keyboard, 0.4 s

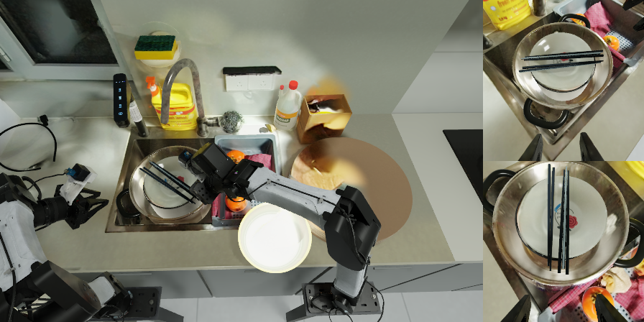R -110 720 384, -49 80 35, 56 -2 83, 60. L -370 674 313, 49 67 55, 76 -1 -65, 35. Camera 1059, 1 84 54, 100 -1 0

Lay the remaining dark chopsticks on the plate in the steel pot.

L> x1
